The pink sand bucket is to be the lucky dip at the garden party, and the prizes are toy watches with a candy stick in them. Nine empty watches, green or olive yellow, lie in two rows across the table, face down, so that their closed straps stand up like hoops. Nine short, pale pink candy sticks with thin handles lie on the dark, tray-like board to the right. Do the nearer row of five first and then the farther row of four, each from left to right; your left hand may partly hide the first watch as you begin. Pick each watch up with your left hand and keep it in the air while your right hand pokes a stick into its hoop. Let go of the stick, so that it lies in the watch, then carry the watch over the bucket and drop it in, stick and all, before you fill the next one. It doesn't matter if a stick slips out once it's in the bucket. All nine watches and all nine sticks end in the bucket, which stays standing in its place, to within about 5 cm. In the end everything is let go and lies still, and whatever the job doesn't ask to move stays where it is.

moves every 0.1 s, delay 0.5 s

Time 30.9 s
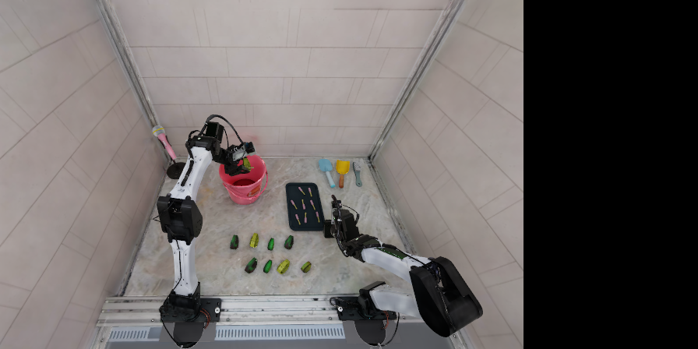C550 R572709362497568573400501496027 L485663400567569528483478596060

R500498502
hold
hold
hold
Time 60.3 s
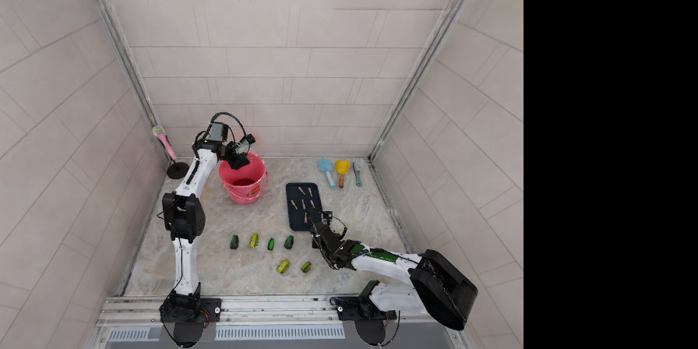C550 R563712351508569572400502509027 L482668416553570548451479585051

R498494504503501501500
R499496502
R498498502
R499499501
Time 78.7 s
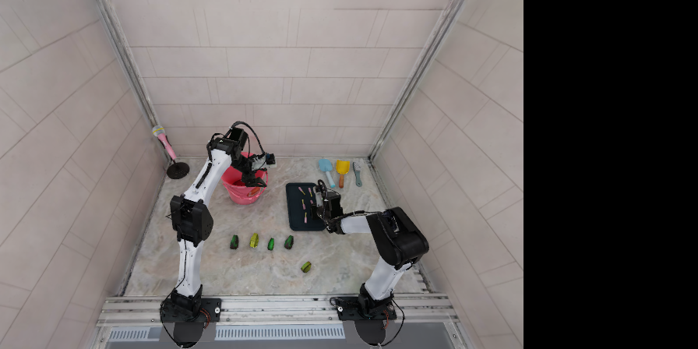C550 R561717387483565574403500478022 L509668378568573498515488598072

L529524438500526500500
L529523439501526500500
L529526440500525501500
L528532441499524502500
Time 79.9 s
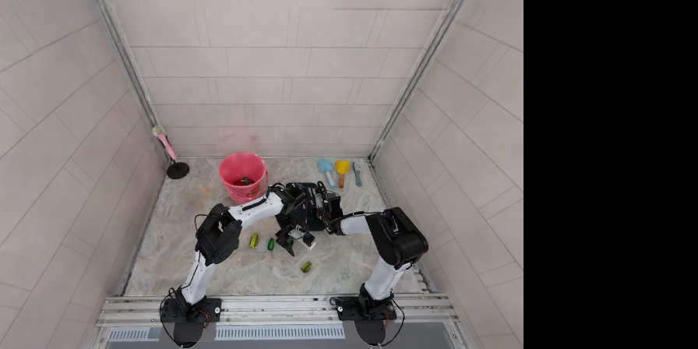C550 R561718386483566573403500477022 L538701322543576450579497562072

L508521491498499505500
L505516492497499505500
L502508496498499505500
L500502498499499504500
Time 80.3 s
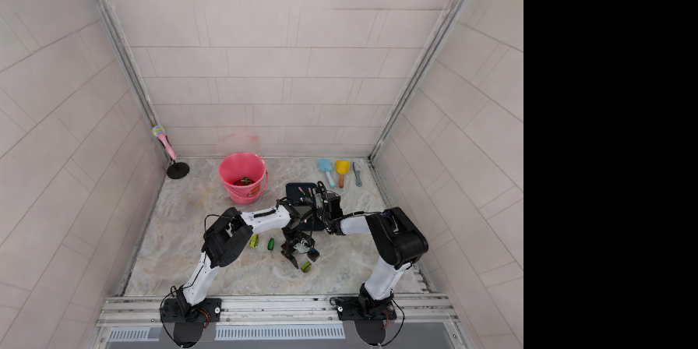C550 R561718386483566573403500477022 L542711317542575449580495559072

L500498499499499503500
L499497498499499503500
L499497498499499503500
L499497498499499503500
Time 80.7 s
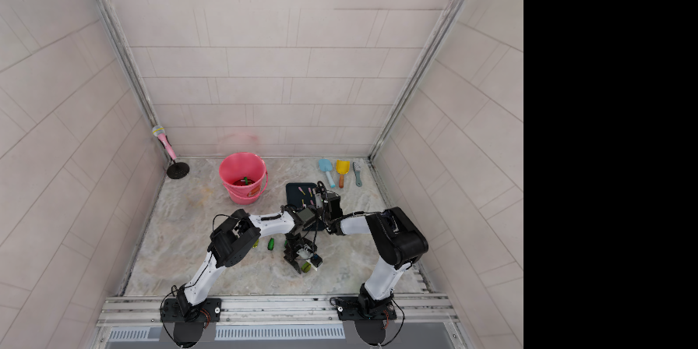C550 R561718386483566573403500477022 L544717315540576448581498559072

L499498498499499503500
L498499497499500503500
L497501498
L497502498
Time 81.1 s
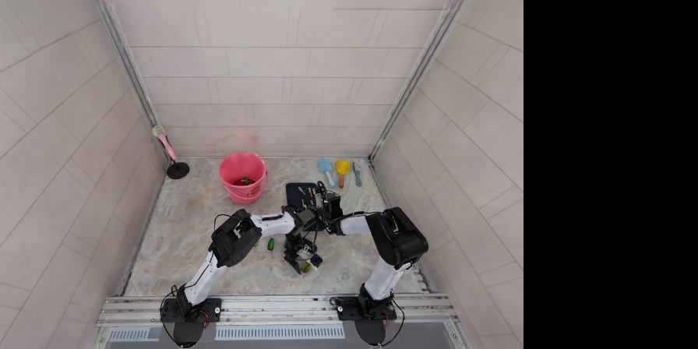C550 R561718386483566573403500477022 L544717315540576448580498559072

L498502499
hold
hold
hold
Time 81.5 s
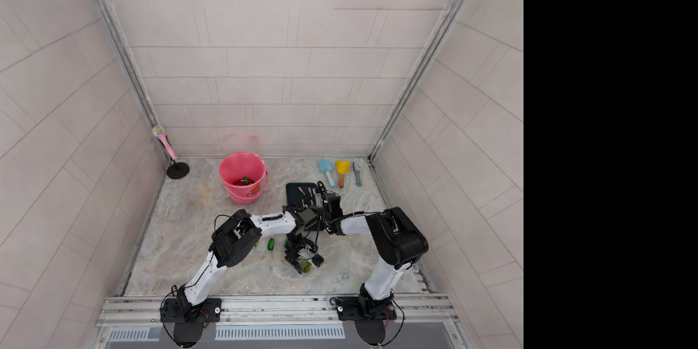C550 R561718386483566573403500477022 L545716314539576448580500560072

hold
hold
R500500499500500500492 L500500500500500500492
R500500499500500500492 L500500500500500500492
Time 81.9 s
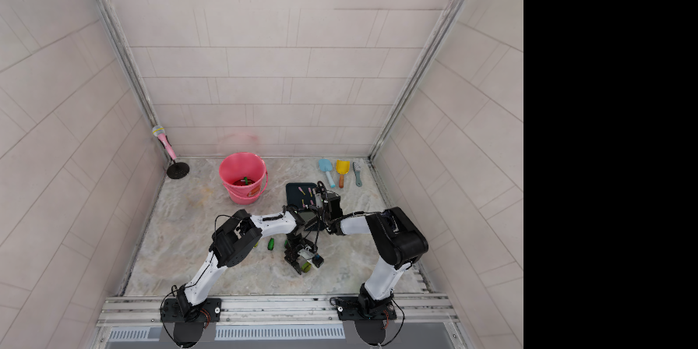C550 R561718386483566573403500477020 L544717314538576448580501560071

R500500500500500500488 L500500500500500500484
R500500499500500500490 L500500500500500500484
R500500499500500500493 L500499500500500500484
R500500499500500500495 L500499500500500500484
R500493501502500500500 L500492500500500500484
R500486502503500501500 L500486500500500500484
R498470504506499502496 L500469500500500500492
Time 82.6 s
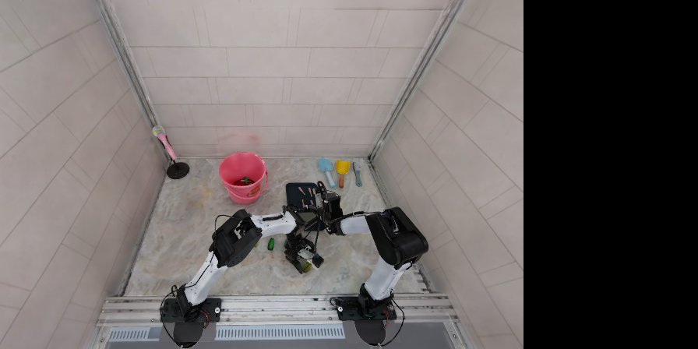C550 R561718386483566573403500477006 L544717314538576448580501560052

R496455506509498504496 L501454500500500500492
R478452495506482508496 L496441510501491500492
R460458482500466511496 L490432519501483500490
R454469473495458511496 L479440535503472497490
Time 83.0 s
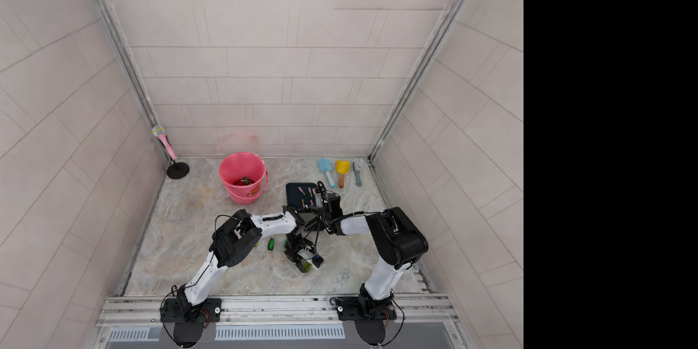C550 R561717386483566573403500477006 L544716314537576447580502560045

R456476470492456511496 L472452552505464494490
R460478468491456510496 L462470559506460495490
R462477467491457509496 L461479559506459495490
R463476465491457509496 L463481558508460495490
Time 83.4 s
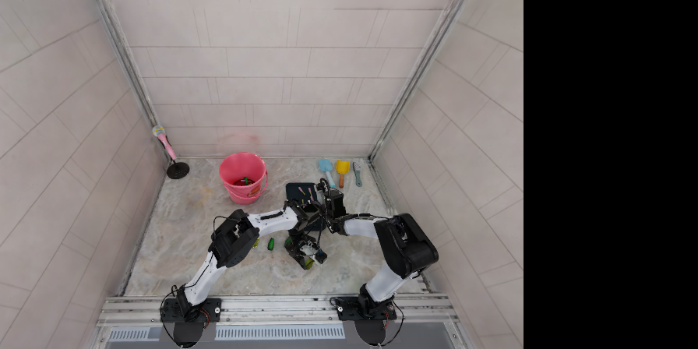C550 R556707385472561574406496467006 L544705315538577449577504563045

R465479463490457508496 L464478558509460495490
R467484461487457507496 L464475559510460495490
R470486459485458506496 L463475559510460496490
R471483459485459505496 L464477554510464497490
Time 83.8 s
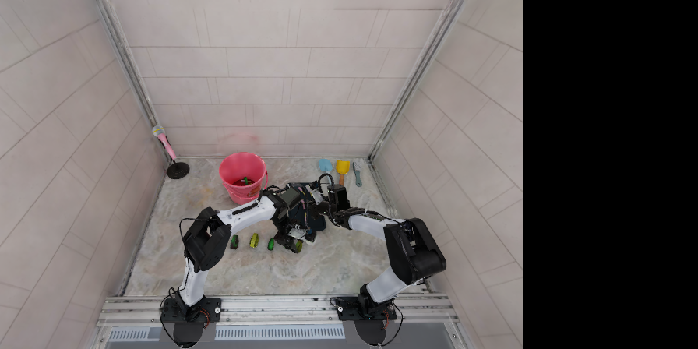C550 R544700377439563548429483432006 L529695332556578472544501590045

R472480458485460505496 L466479550510467497490
R473480461486463505496 L472481541509474497490
R476481465487467504496 L476482534508478498490
R480484471488473504496 L484483525508485497490
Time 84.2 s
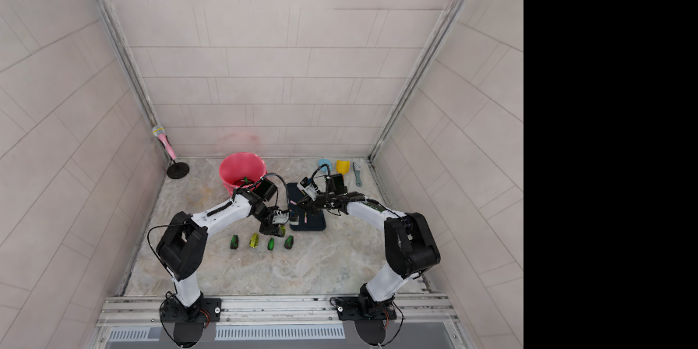C550 R535695373425564520455475414006 L518692346561579496510497599045

R483485477490478503496 L489484518508490497490
R486488484492485504496 L494485513507494497490
R488489490494490504496 L497485511507496497490
R493491491495494505496 L498485509507497497490
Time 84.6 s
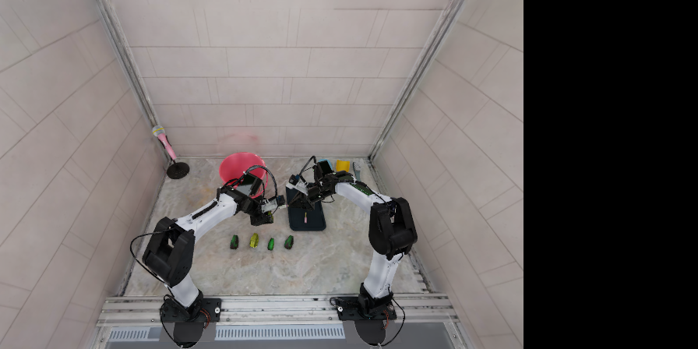C550 R526690368424564488487468406006 L508690358558580516482493598045

R496492492495496505496 L498485509507497497490
R498493491495498505496 L499485509507497497490
R497493493495498505496 L499485509507498497490
R497493493495499505496 L499486507506498497490
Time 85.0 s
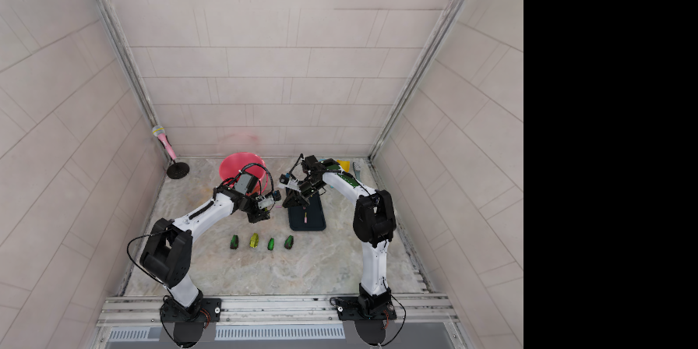C550 R520688367428564473504466406006 L506690360556580521476492597045

R497493494495499505496 L499491505504499498490
R497494495496499504496 L499497502
R498496497497499503496
R499498499 L500502500
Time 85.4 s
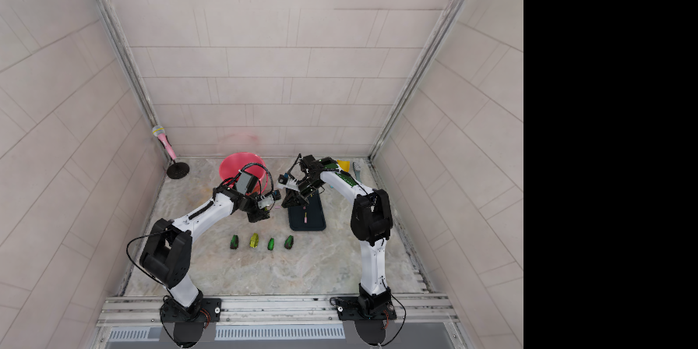C550 R520687366428564472506465406006 L506688361557578524474489596045

hold
hold
hold
hold
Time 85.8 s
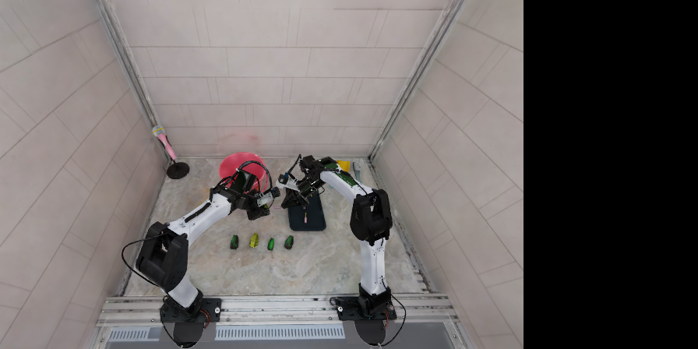C550 R519686365427560469508462408006 L505686362558577527473487595045

hold
R498501498 L504501497500501500490
R495501496500499499496 L507501494500502500490
R491501492500497499496 L511501491500504500490
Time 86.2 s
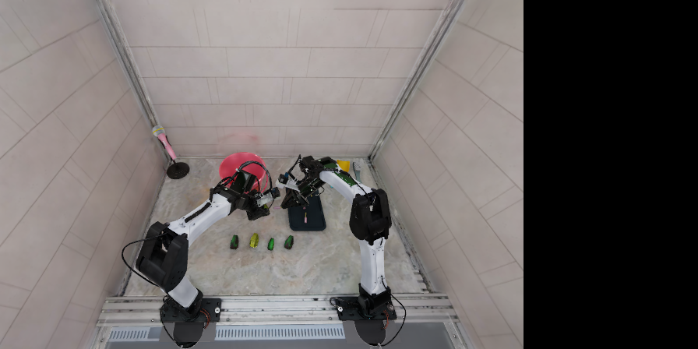C550 R519685364426559468509462408006 L506686362558577527473487595045

R487501488500496499496 L514501489500505500490
R485501485500495499496 L516501487500505500490
R485501485500495499496 L515501487500505500490
R488501488500496499496 L512501490500504500490
R491501491 L509501492500503500490
R495501495 L506501495
R498501497 L504501496
R499501499 L503501497
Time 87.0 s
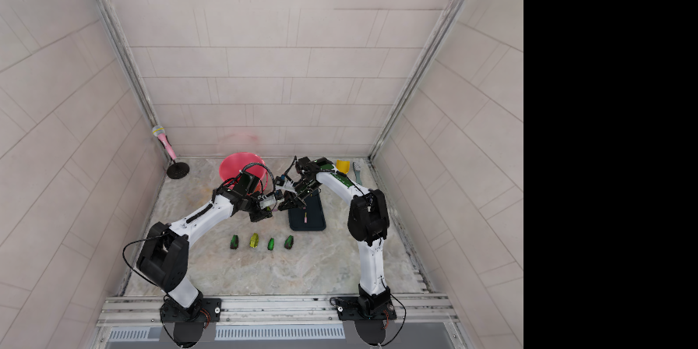C550 R515685360428559464514462409006 L509686359559577524478487597045

R499501499 L503501498
R499501499 L503501498
R499501498 L503501498
R499501499 L502501498
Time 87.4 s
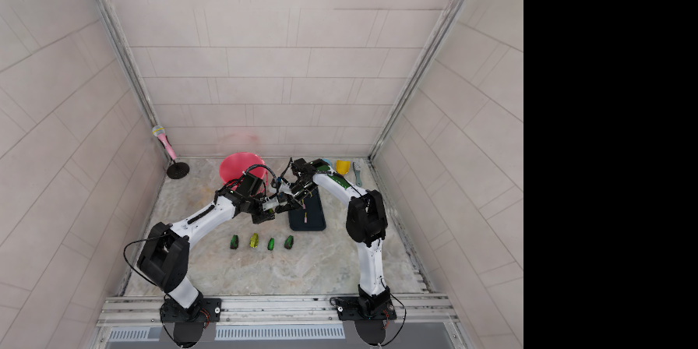C550 R513685358429559462516462409006 L511686358560577523479487597045

R499501499 L502501498
R500501498
hold
hold
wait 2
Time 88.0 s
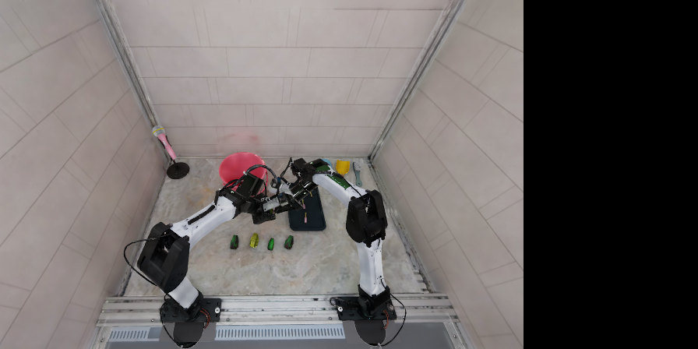C550 R513685358429559463516462409006 L511686357560577523480487597045

hold
hold
R501498500501499500523
R501498500501499500523
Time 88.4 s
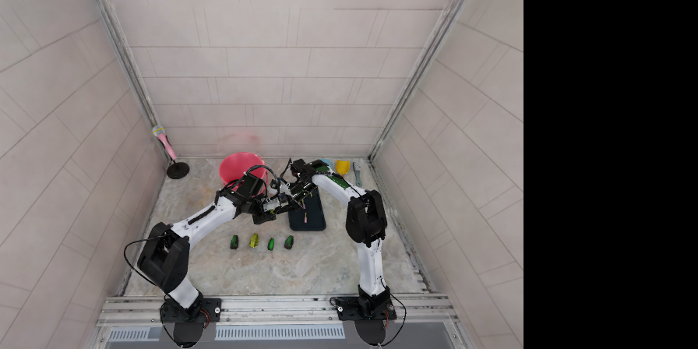C550 R513686358429559462516461409006 L512686357560577523480487597045

R501497499501499500516
R501497499
R508498501 L500500499
R515498503 L500501497499501500490
R529501515503505501500 L491500493497502501490
R539504526505512501500 L483498489495503502490
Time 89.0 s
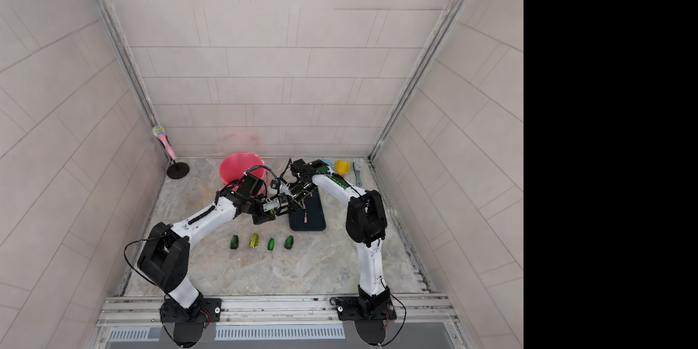C550 R513686358429560462515460409027 L511686357559577523480487597045

R539505529509526502500 L474486491494503503490
R530503529513537504500 L466472496494502503490
R525501521514543503500 L468450512498502500490
R520496522515544503500 L474434523502502497490
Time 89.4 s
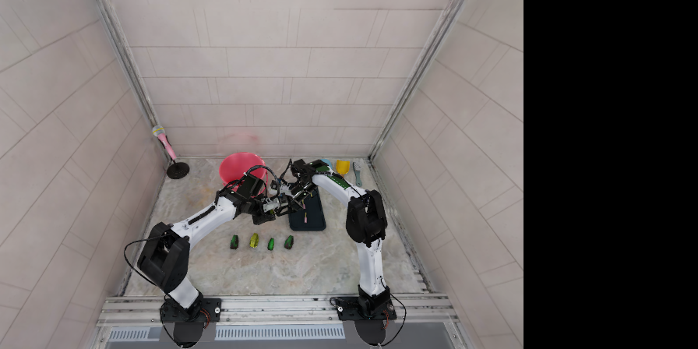C550 R517687359429560464514461409027 L511687357559578522480488597045

R524500525514546501500 L474437537505502496490
R528505524512547500500 L472453546504502496490
R532508522511548499500 L467481554501501498490
R534507520511549498500 L464496557501501498490
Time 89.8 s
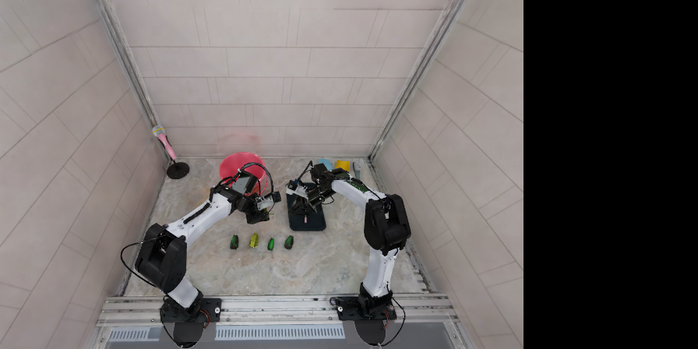C550 R529691359423563487487465407027 L503681358557580519479492597045

R535505519512550497500 L463502557501501498490
R536504516512549496500 L463501557502500497490
R538504515511550495500 L466500556504500497490
R541505513511551494500 L468501553504500497490
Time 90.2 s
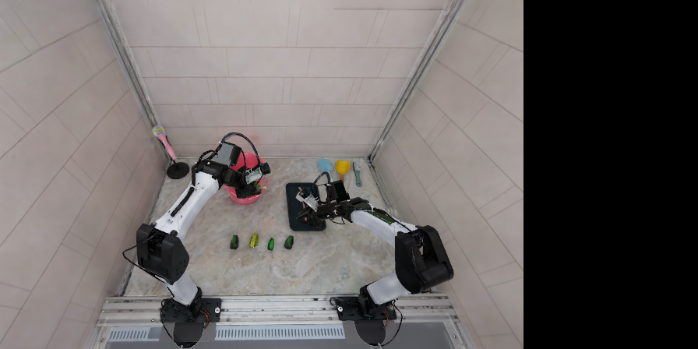C550 R540697357431566529444475421027 L492661380561573531473482595045

R540506509510550494500 L476509543504501497490
R541506506510549494500 L481516534503501498490
R537504505509545495500 L488520518
R533503504509541495500 L493515513500502498490
